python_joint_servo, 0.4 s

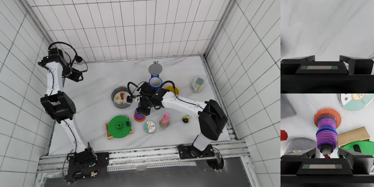R joints 46 97 70 -39 -13 -26, 248 9 110, 12 46 -88, -97 26 0, 51. L joints 15 127 129 -77 14 43, 479 385 167, 30 -17 -94, 51 86 0, 56. Camera -121 13 933, 50 -2 -86, -7 -100 -2
right.servo_j([0.808, 1.687, 1.229, -0.673, -0.222, -0.455])
right.gripper.move(0.051)
left.servo_j([0.253, 2.222, 2.255, -1.344, 0.240, 0.751])
left.gripper.move(0.056)

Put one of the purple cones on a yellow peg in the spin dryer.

right.servo_j([0.807, 1.685, 1.225, -0.666, -0.223, -0.455])
right.gripper.move(0.050)
left.servo_j([0.254, 2.222, 2.250, -1.343, 0.240, 0.753])
